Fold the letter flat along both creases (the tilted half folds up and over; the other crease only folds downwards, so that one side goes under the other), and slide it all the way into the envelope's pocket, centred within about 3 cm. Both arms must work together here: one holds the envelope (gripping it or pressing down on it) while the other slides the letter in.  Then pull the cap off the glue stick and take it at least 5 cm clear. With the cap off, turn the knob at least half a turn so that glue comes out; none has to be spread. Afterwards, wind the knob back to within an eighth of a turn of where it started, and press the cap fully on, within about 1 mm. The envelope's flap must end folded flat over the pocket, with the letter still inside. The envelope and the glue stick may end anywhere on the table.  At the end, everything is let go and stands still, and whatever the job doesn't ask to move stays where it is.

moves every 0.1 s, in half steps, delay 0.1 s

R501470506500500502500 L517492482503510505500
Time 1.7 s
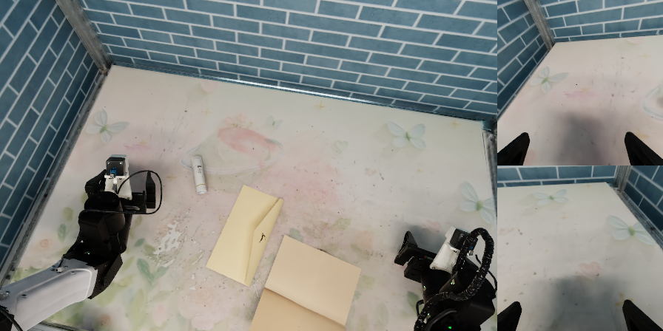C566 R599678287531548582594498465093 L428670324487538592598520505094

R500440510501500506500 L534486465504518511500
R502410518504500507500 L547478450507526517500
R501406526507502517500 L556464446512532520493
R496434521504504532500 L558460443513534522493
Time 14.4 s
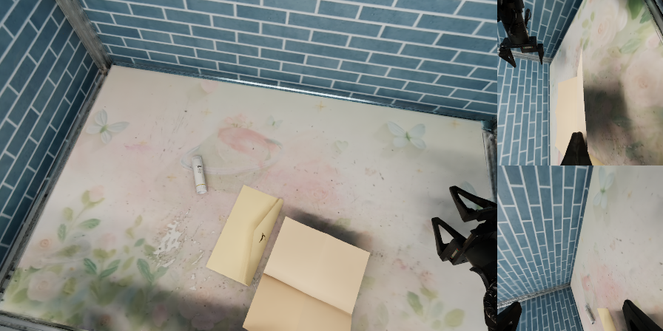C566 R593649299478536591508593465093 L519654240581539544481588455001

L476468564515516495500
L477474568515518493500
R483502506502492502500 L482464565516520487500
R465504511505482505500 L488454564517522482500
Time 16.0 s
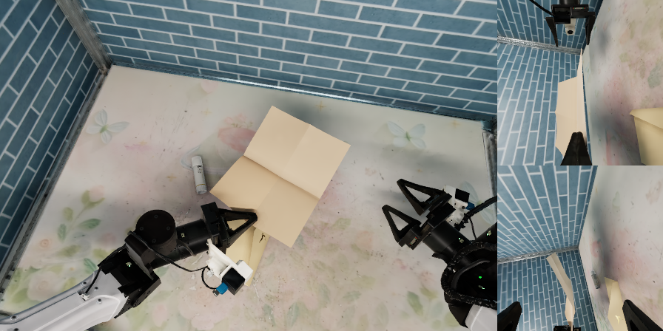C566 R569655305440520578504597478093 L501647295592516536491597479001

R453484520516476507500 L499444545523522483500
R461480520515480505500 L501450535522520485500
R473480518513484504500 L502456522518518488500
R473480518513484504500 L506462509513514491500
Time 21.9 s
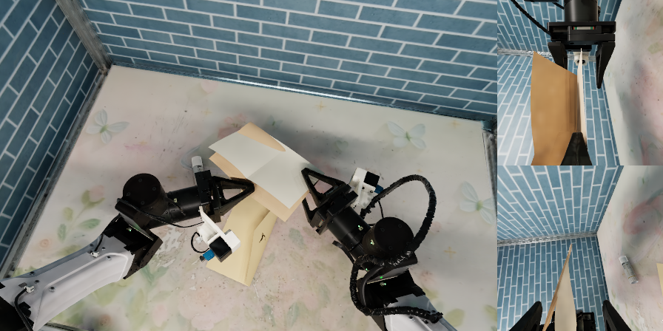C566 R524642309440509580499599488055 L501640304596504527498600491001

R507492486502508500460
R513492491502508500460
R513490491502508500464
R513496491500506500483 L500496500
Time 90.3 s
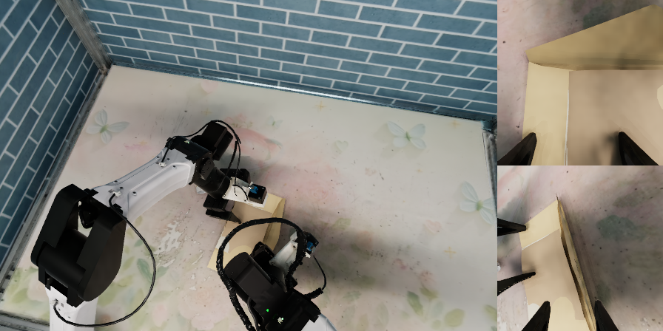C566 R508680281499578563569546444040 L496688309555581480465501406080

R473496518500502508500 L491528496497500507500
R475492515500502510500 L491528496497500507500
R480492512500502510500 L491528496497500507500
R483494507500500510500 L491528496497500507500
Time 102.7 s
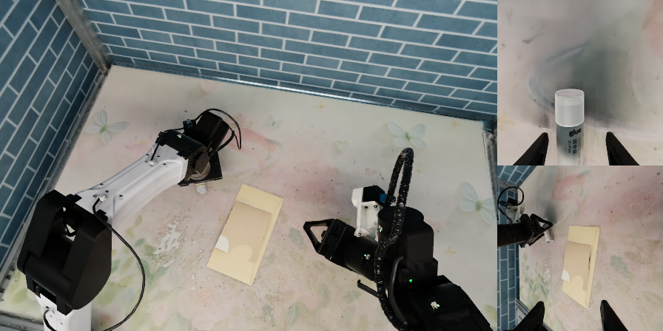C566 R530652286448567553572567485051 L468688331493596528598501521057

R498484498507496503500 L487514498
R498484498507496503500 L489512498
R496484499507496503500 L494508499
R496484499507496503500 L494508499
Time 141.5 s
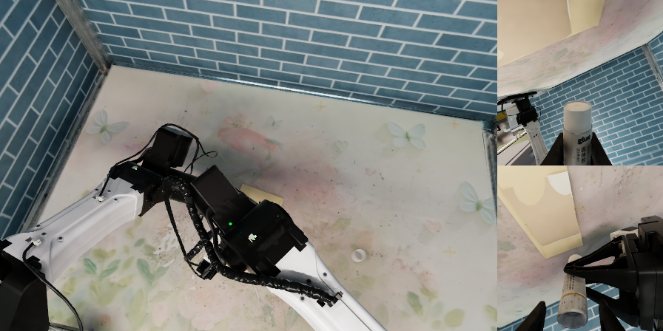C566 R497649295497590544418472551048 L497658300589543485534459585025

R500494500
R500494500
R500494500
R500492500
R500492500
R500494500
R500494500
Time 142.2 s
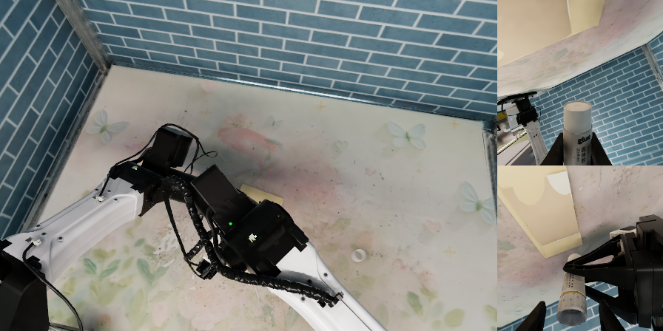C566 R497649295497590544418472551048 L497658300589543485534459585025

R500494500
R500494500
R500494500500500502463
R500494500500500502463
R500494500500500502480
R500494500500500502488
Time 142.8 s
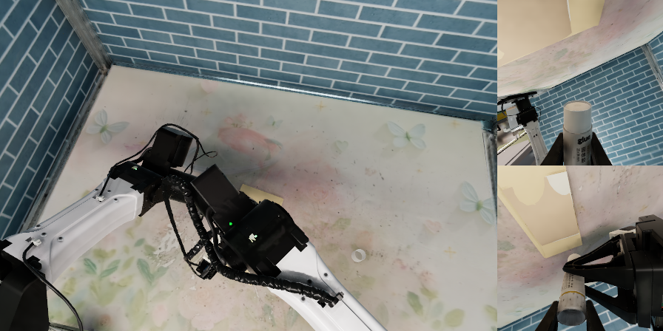C566 R496649295496590544418472551024 L497658300589544485534459585025

R500494500500500502488
R500494500500500502488
R500494500498542521490
R500494500496582542490
R500494500494616560490
R500494500493636569490
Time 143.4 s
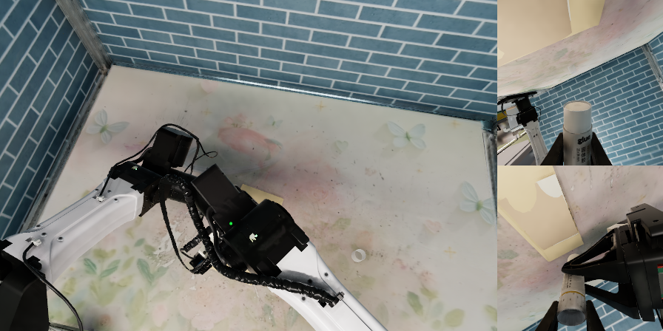C566 R496649295496590544439463570024 L497658300589544485534459585025

R500494500494644573490
R500494500493650575490
R500496500493652577490
R500496500493652577490
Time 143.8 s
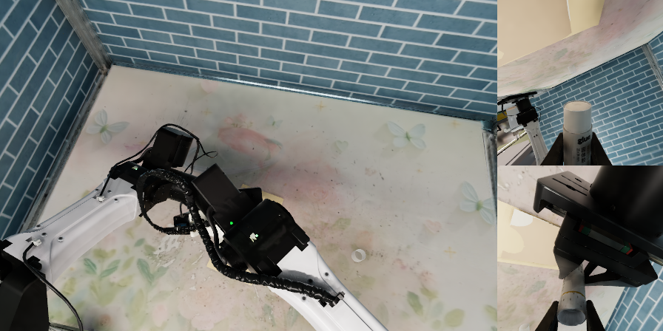C566 R496649295496590544510456590024 L497658300589544485534459584025

R498496500493654579490
R498496498493654579490
R498496498493654579490
R498496500493654577490
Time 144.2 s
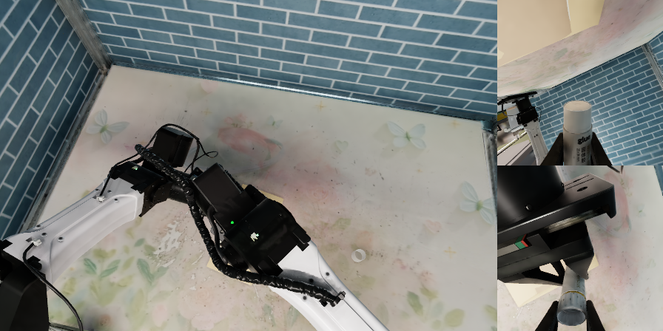C566 R496649295496590544571472564024 L497658299589543485534459584025

R500496500493654577490
R500496500493654577490
R498498500493654577490
R498498500493654577490
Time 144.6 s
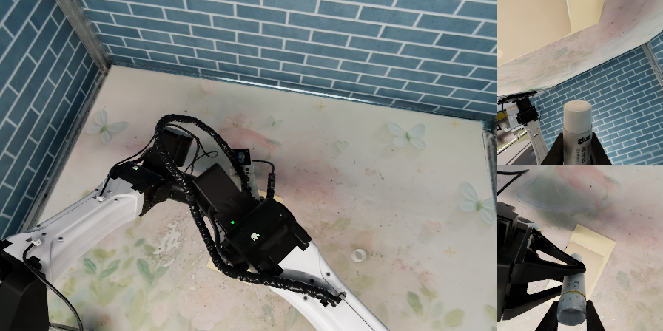C566 R496649295496590544600505499024 L497658299589543485534459584025

R498498500493654577490
R498498502493654577490
R498498502495612556490
R498498502499572535490
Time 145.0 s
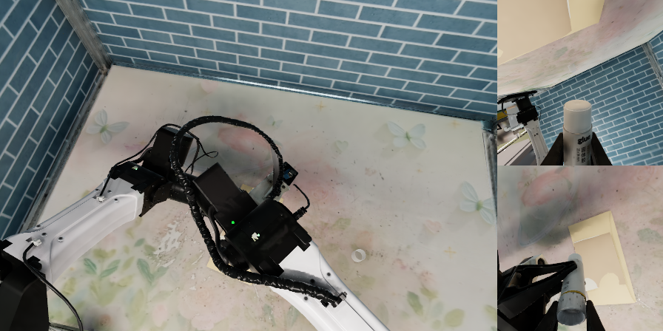C566 R496648295496590543562536431024 L497658299589543484534459585025

R498498502500538518490
R498498502502520510490
R498498502501512504490
R498498500502508502490
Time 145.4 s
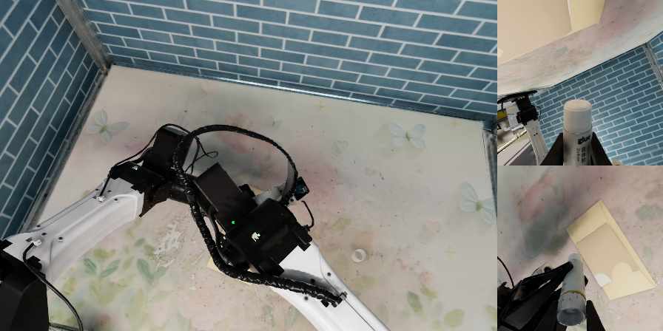C566 R496648295496590543550539423024 L497658299589543484534459585025

R498498502502506502490
hold
R498498502504462479490
R498498502508420458490
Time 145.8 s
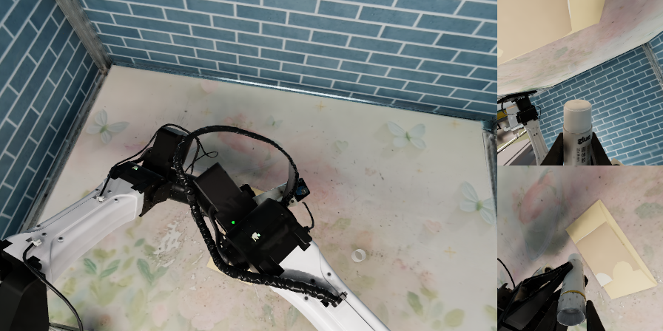C566 R496648295496590543549539423024 L497658299589543484534459585025

R498498502509384441490
R500498502511366431490
R498498502510356427490
R498498502511352424490
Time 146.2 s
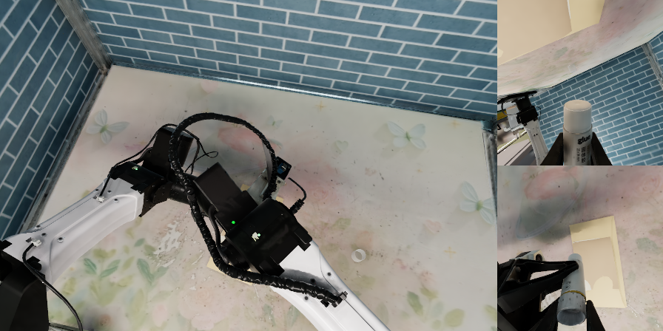C566 R496649295496590543588524459024 L497658299589543485534459585025

R498498502511350422490
R498498502511348422490
R498498502511348422490
R499498504511348422490
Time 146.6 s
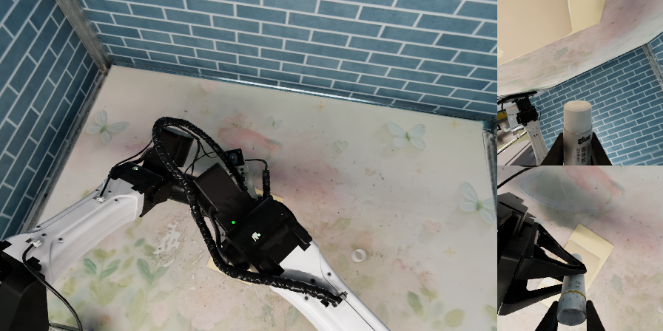C566 R496649294496590543592486537024 L498658299589544485535459585025

R499498504511348422490
R499498504511348422490
R496498503511348422490
R496498503511348422490
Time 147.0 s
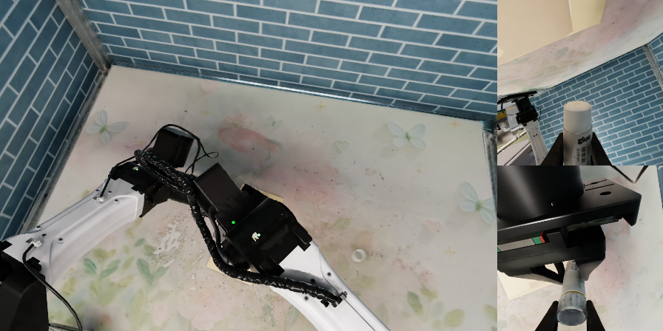C566 R497649294496590543544463582024 L498658299589544485534460585025

R499498504511348422490
R499498504511348422490
R499498504511348422490
R497498505511348422490
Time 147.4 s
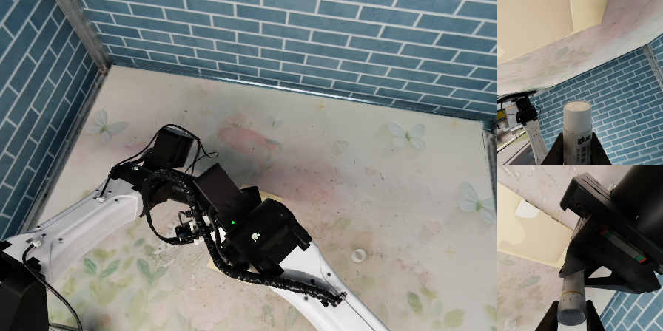C566 R497649294496590543465458584024 L498658299589544485534460585024

R497498505509388443490
R497498505507430464490
R499498504504464481490
R498498502504482491490
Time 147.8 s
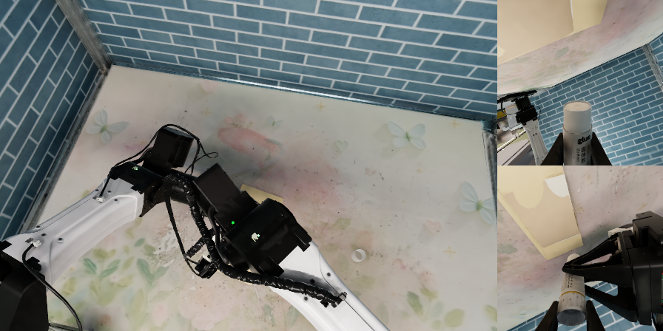C566 R497649295496590543418472551024 L497658299589543485534460585024

R496498503503492495521
R496498503504496497521
R498498502504498497516
R499498504
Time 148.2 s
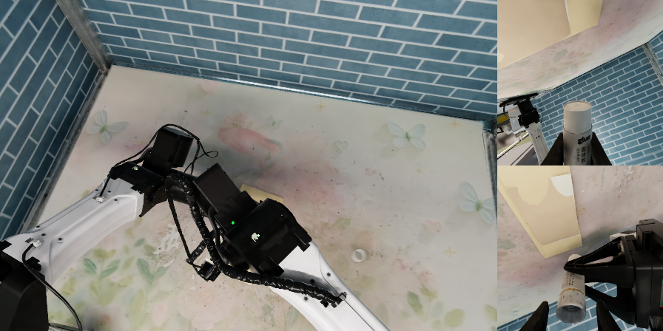C566 R497649295496590543416473548044 L497658299588544485535457583024

R499498504 L502498498493498497490
R499498504 L502498498493498497490
R500470490 L502498498494498499490
R502444477 L501500496492498500490
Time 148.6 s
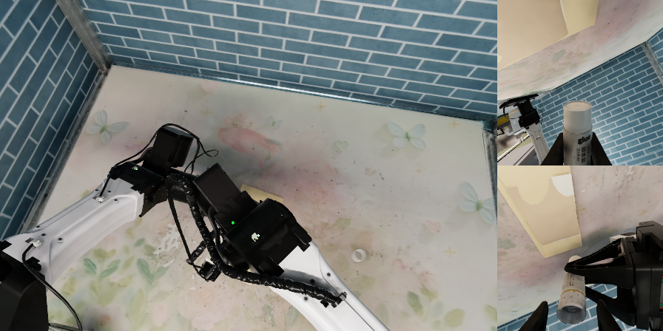C566 R497648295496590543416473547044 L497658300589544486535456582024

R504446479 L499500496490498500490
R525458471498514500500 L499500496490498500490
R548476466492528502500 L501500494492498500490
R565498471486542503500 L501500494492498500490
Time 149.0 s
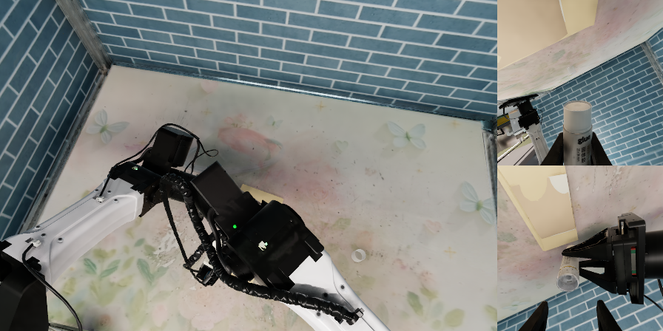C566 R497640292494589545417470548044 L497658300589544486535455582025

R574512475485550505500 L501500494490498500490
R584530481483556506500 L501500494490498500490
R582540481481558506500 L501500494492498500490
R576538481481556508500 L501500494492498500490
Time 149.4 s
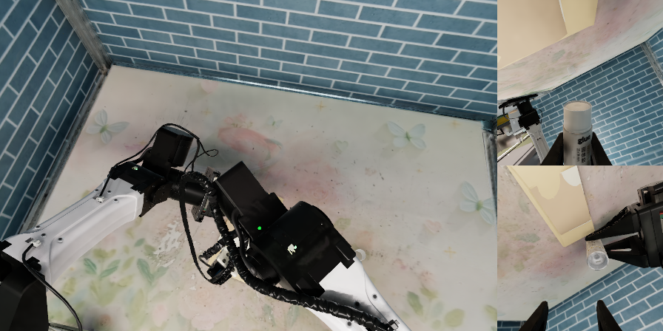C566 R508639289500591541431470566044 L497658300589544486535456583025

R569534480482556510500 L501500494492498500490
R569532478482556512500 L499502494531518494490
R569534478482556512500 L499502494571538488490
R569536476482556512500 L501502494607554483490
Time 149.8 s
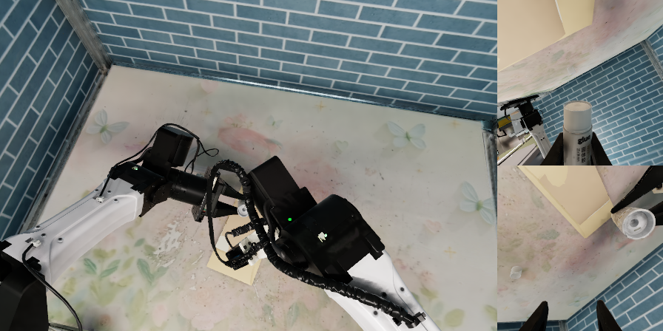C566 R521643288506594533456473585044 L498658300589544486539445574025

R567534476480554512500 L501500494624562479490
R564534475480554512500 L501500494633566479490
R564534475480554512500 L499502494638568478490
R564536471480554512500 L499502494640570478490
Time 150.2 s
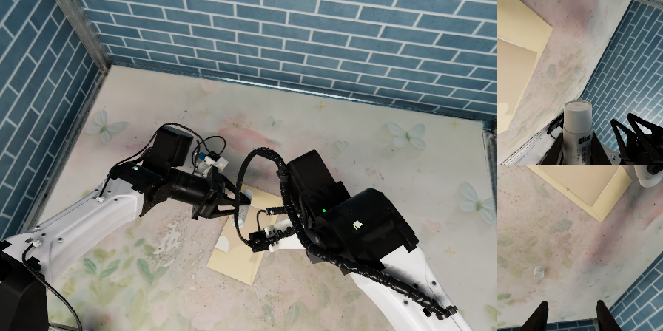C566 R531645287508596527478475595044 L497658300589544486546415524025

R564536471480554512500 L501502494642570477490
R564536471478554513500 L499502494642570477490
R562534471478554513500 L499502494644572477490
R562536471478554513505 L501502494644572477490
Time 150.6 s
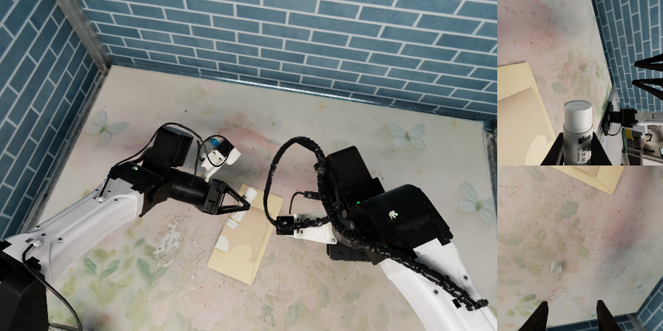C566 R542648285508598519506481598044 L497659300589544486532419451025

R559536470478552513505 L501502494644572477490
R559534468478552515500 L501500494644572477490
R557534468478552515500 L499502494644572477490
R557534468478552515500 L499502494644572477490
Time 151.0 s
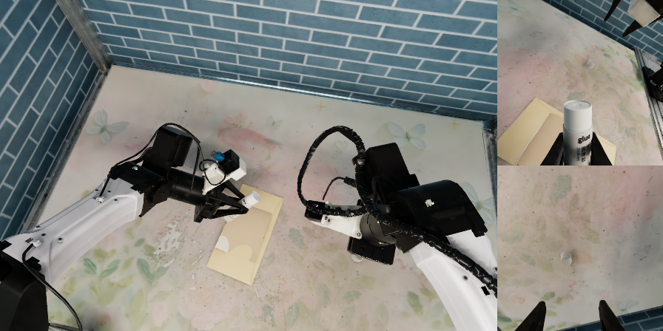C566 R555652283506599510536489593048 L497659300589544486495480402025

R555534469478552515500 L501502494642570477490
R533528473482582514500 L529508490596552479490
R509522476486612511500 L558514486548532484490
R494518479487596509500 L555516487516516489490
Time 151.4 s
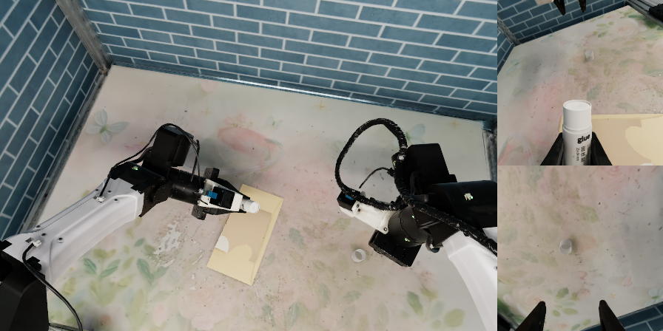C566 R563654282503600505561494579048 L498659301589543486471531410025

R488518480489610508500 L570516482496510491490
R488518480489626508500 L575512487485504489490
R490518482489604506500 L562508492482500491490
R490518482489614506500 L569508490478500492490
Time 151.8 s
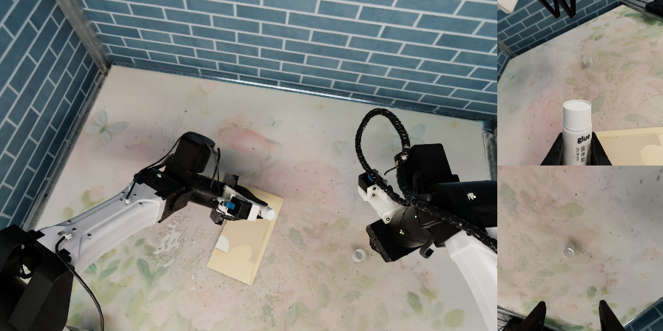C566 R563654282502600505593496538048 L508663299590540482467535413024

R490518482489628506500 L578502491478500490490
R491518484489606504500 L566498495482500489490
R491548484491570504500 L570498494480500490490
R491572484490538502500 L567492497482498489490
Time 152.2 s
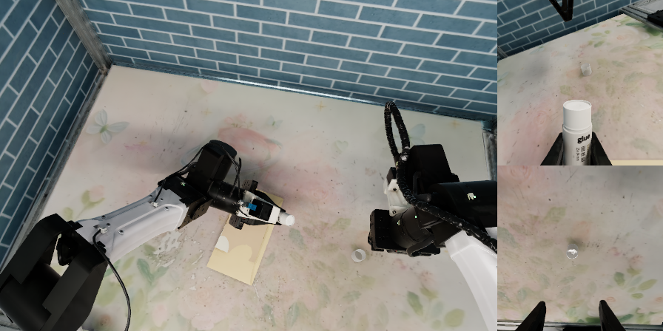C566 R563654281502600503599499487048 L517667296590537478467528410025

R491586485490520502500 L569490498482500489490
R491560496496510503500 L553488498486500491490
R491550504498506502500 L546488497488500492490
R491548504 L540486496488500492490
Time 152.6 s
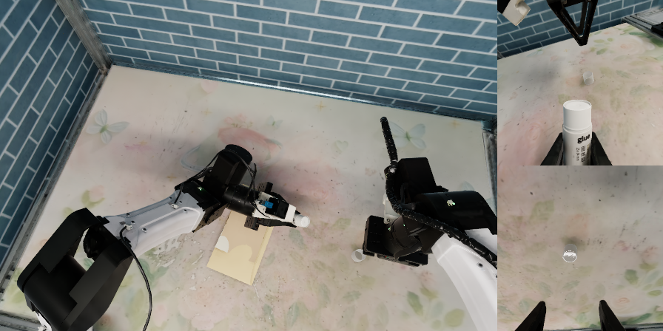C566 R563664280502600501597498476048 L525669296591533476468521408025

R491552498 L540488498490500492490
R493552495495502503500 L538490496491500494490
R493548493494502501500 L534490495493502493490
R493544493494502501500 L532488498493500493490
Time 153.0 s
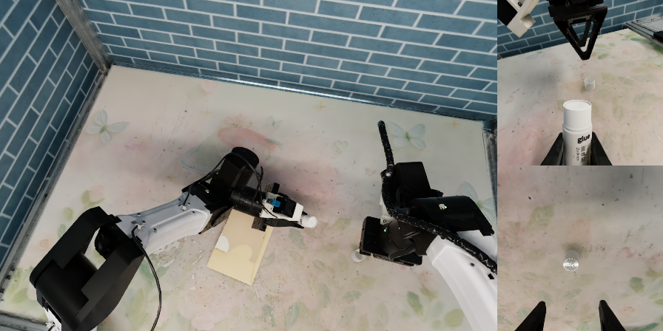C566 R563667280502600502597499476048 L529669295592531475468518407025

R493542493492502502500 L530488498495500493490
R492544491492502502500 L530490496493500495490
R492544491492502502500 L530490496495502495490
R494542489490502502500 L526490499495502495490
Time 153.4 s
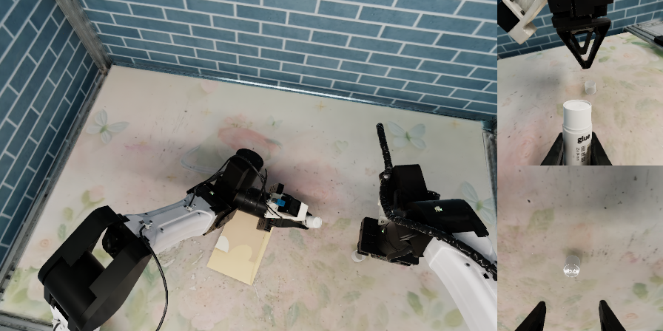C566 R563670281502600503597499476048 L532670295592529474469516406025

R494536489490502502500 L520490500
R494532489490502502500 L514490499
R493532487488502500500 L514488497
R493532485488502500500 L514488497
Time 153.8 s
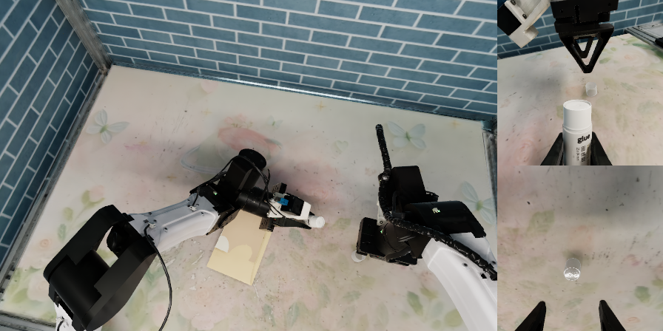C566 R563671281501600504597500476048 L533670295592529474469515406025

R495532485488502500500 L514488497
R493532485488502500500 L514488497
R493532485488502500500 L514488497
R495532485488502500500 L512490498
R495532485488502500500 L509492496
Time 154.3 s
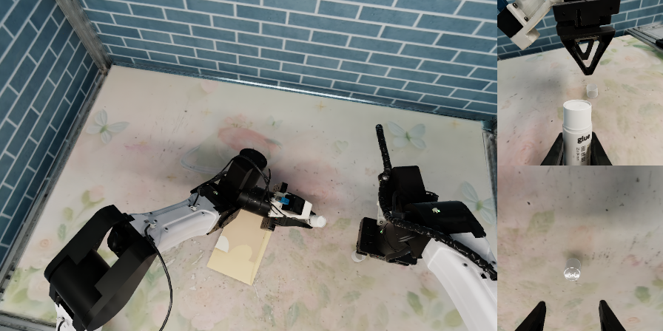C566 R563671281501600505597500476048 L533669295592528474469515406025

R493532485488502500500 L507494496
R494532483488502500500 L507494496
R494532483488502500500 L505494497
R495532485488502500500 L505496497
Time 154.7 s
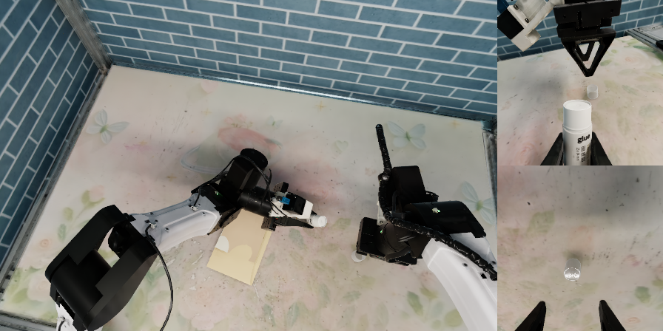C566 R563671281501600504597500476048 L534669295593527474469515406025

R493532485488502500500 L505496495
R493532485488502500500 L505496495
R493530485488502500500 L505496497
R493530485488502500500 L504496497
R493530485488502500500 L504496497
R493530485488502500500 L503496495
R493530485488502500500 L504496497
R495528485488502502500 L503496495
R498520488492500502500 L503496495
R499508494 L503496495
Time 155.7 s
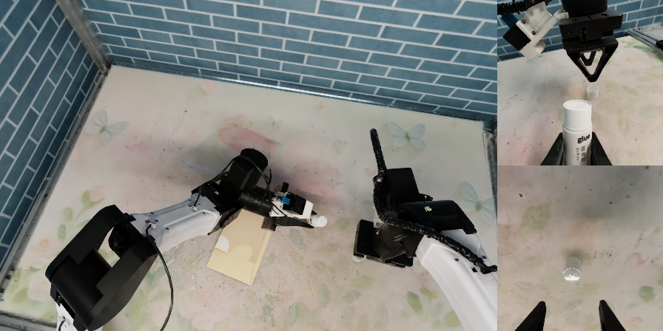C566 R562674280501600500597499475048 L534669295593527474469515406025

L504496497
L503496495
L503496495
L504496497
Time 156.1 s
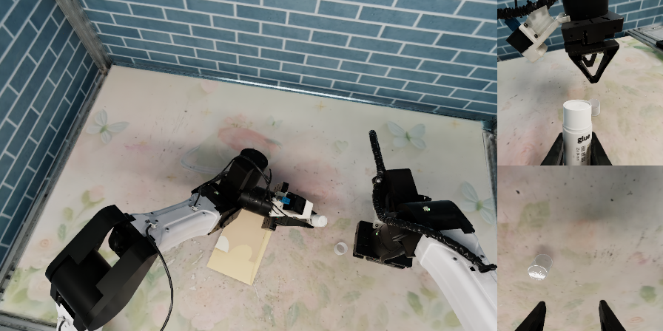C566 R562674279501600499597499475048 L534669295593527474469515406025

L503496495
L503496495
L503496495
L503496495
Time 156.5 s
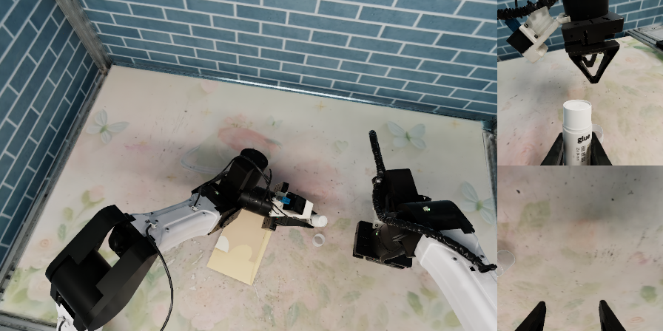C566 R562675279501600499597499475048 L534669295593527474469515406025

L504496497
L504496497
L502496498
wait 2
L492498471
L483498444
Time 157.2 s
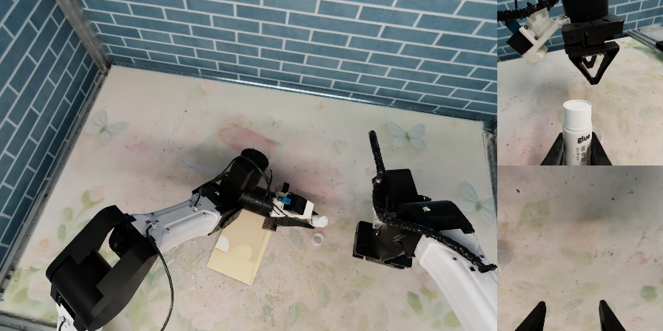C566 R562675279501600499597499475048 L534669295593527474469515406025

L473498418
L470482412
R477500509500506500500 L474460424511496494490
R453500518500512500500 L476458431513494491490
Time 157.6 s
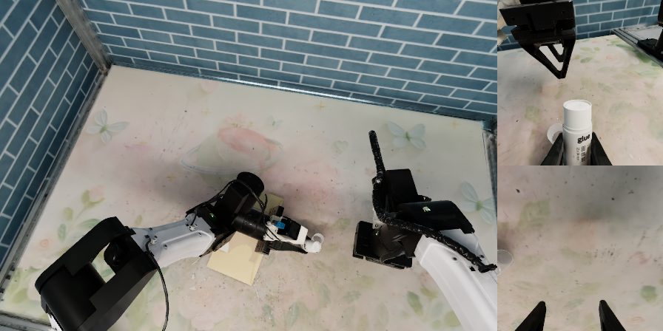C566 R561675279501600499597499475048 L529673279591528469465510407025

R432500528500516500500 L474466432511492494490
R427490535504520499500 L474476434509492494490
R451484530506520501500 L483478458507492495490
R458484525504520501500 L491478487507492495490
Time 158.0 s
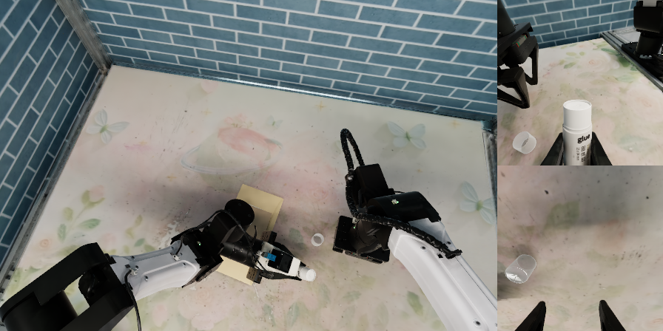C566 R552677282501600498596499471048 L526671268591528469465512407025

R460486522502520500500 L498478509507490495490
R456488523502518500500 L496482511505492497490
R465488517502512500500 L496484509505492497490
R474486513502512500500 L493484507505494497490
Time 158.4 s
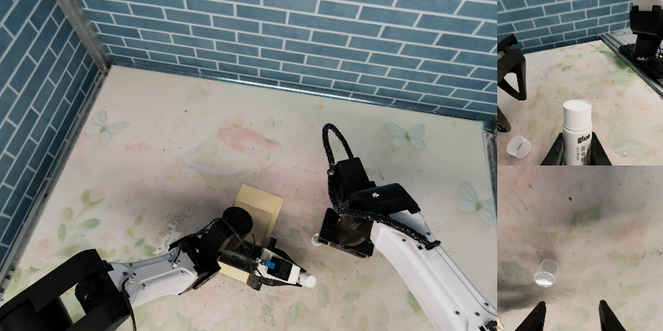C566 R546677285501600499594499465048 L526670266591527470465513407025

R478486513502512500500 L493484507505494497490
R476486515502510500500 L493486505506494499490
R474486513502508500500 L493486505506494499490
R478486513502508500500 L493486505506494499490
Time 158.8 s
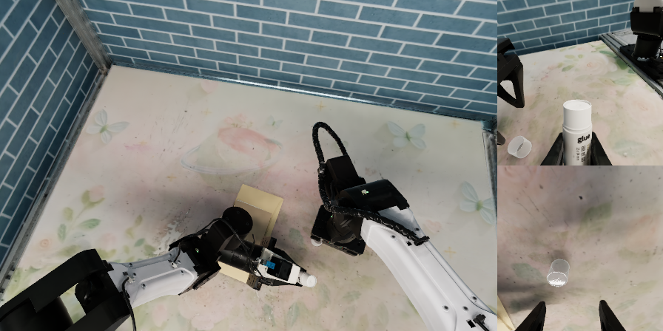C566 R542677287501600499592499461048 L526670266591527470466513407025

R478486513502508500500 L493486505504494499490
R480488512502508500500 L493486505504494499490
R482488510502506500500 L495488505504496499490
R487488509 L495496505
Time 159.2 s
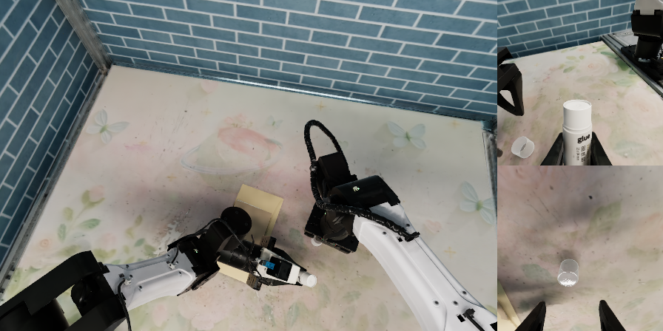C566 R540676288501600499591499458048 L526668266592527471466515407025

R493486505 L495498503
R495486507 L495498503
R495486507 L495498503
R495486507 L495496503
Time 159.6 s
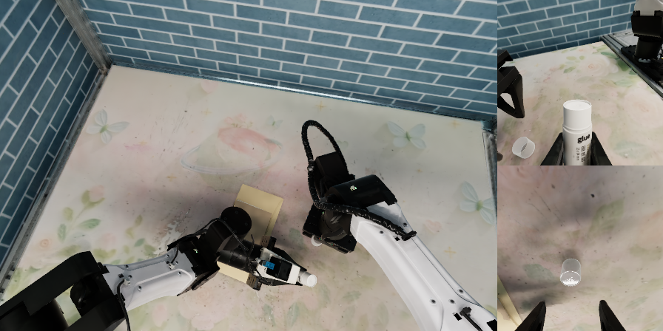C566 R539677288501600498591498458048 L526668267592527471467515407025

R495486507 L495498503
R495486507 L495496503
R495486507 L495498503
R493486507 L495498503
R495490507 L495498503
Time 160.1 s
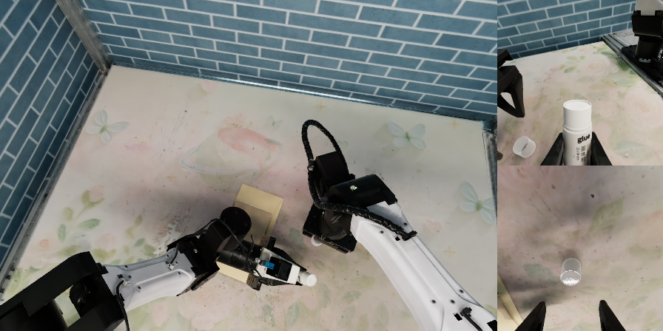C566 R539676288501600499590499457048 L526668267592527472467515407025

R496494503 L495498503
L495498503
L496498503
L496500503
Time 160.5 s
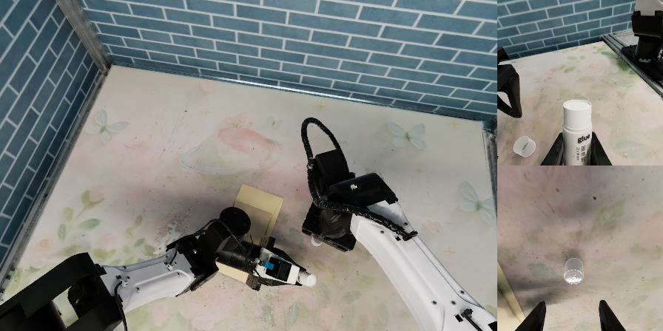C566 R539675289501600499590499457048 L526668267592527472467515407025

L498502502
L498502502
hold
hold
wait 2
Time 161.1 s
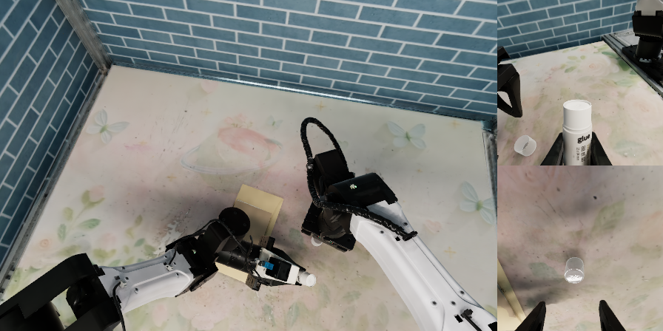C566 R538675289501600499590499457048 L525668267592527473468515407025

hold
R500526500 L498512502
R500548498 L498520502
R502550498 L500522500
R501558496 L502530502
R500552500 L502538502
R500544498 L502540502
